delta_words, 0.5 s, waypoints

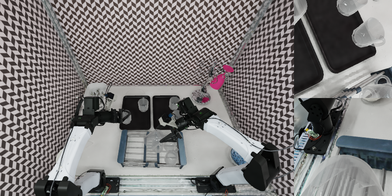R 60 642 291, -86 42 -28, -25 14 96, 66. L -131 634 409, 71 52 48, 71 -58 -40, 91. Camera 887, 0 78 63, 100 0 0

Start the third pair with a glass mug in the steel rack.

R right 3 down 30 near 19 tipaway 14 ccw 14 tipright 18 close 41 L left 26 down 43 away 22 tipnear 9 ccw 3 tipleft 25 open 1
